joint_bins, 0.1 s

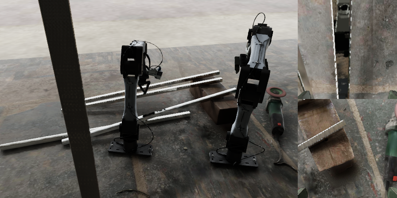R joints -14 77 98 -84 -5 -12, 272 -278 306, 47 -2 -88, -1 -100 2, 92. L joints 3 114 101 -77 7 74, 379 231 120, -1 -12 -99, -95 -32 4, 91. Camera -855 15 836, 84 13 -53, 15 -99 0

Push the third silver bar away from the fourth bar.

128 128 128 128 128 128 255 127 121 126 127 126 127 254
